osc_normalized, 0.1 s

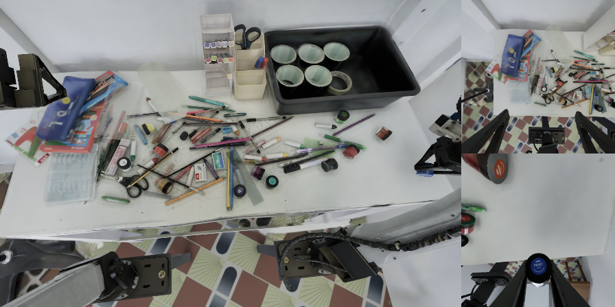R 175 -530 67, -3 16 -99, -32 -94 -15, 32. L 280 271 305, 47 -2 -88, 0 -100 2, 93. Camera 47 -2 564, 39 -7 -92, -10 -99 3

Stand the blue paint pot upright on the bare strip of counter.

[-0.013, -0.022, 0.023, -0.001, -0.224, -0.005, 0.45, 0.000, 0.000, 0.000, 0.000, 0.000, 0.000, -1.00]
